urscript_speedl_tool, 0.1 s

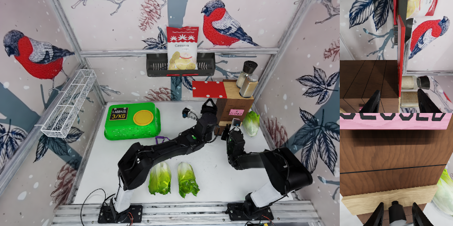R 349 749 540, 25 18 95, 97 -1 -25, 41. L 184 552 531, 25 0 97, 0 -100 0, 51. Camera 884, -1 75 66, 100 1 0

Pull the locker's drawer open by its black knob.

speedl(in_tool([-0.006, 0.005, -0.020, -0.03, 0.00, 0.01]), a=5) # right
rq_move(255) # right
speedl(in_tool([0.000, 0.000, 0.000, 0.00, 0.00, 0.00]), a=5) # left
rq_move(112) # left
